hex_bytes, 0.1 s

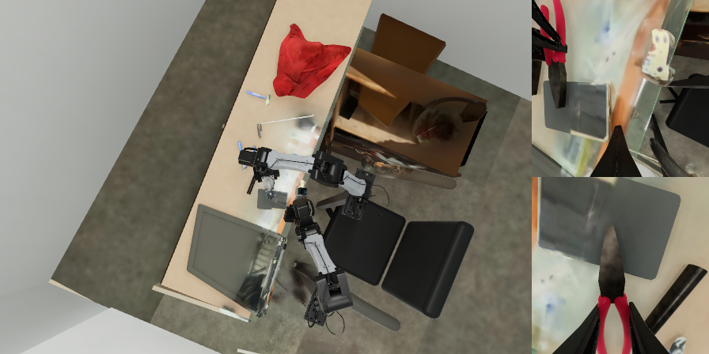R 3 1444 183, 5 97 -23, -99 1 -16, 35. L 105 1443 62, -25 87 42, 95 31 -8, 0. Camera 1463, 0 99 13, 100 0 0

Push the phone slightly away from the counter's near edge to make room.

8177E97A880A7FF808FFF800800800800800800FFF
